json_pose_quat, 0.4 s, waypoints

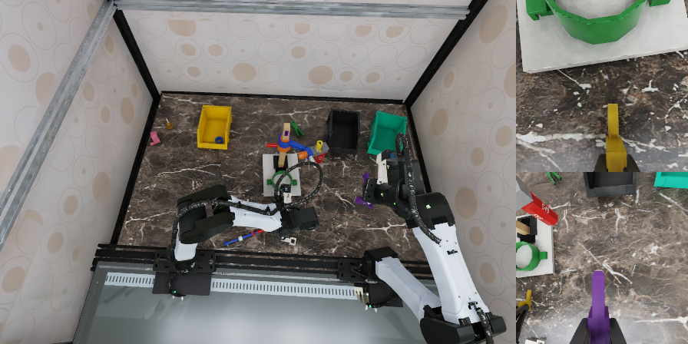R 206 -254 225, 57 14 -81, -3 -98 -19, 14. L 178 -17 29, 51 -3 -86, -6 -100 -1, 12. Camera -156 48 978, 46 3 -89, 5 -100 0
{"right": {"position": [0.206, -0.254, 0.225], "rotation": [0.085, -0.951, 0.043, -0.295], "gripper": 0.014}, "left": {"position": [0.178, -0.017, 0.029], "rotation": [0.005, 0.964, -0.031, 0.263], "gripper": 0.012}}

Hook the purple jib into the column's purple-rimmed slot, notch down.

{"right": {"position": [0.211, -0.251, 0.234], "rotation": [0.098, -0.943, 0.040, -0.314], "gripper": 0.000}, "left": {"rotation": [0.006, 0.965, -0.030, 0.262], "gripper": 0.000}}
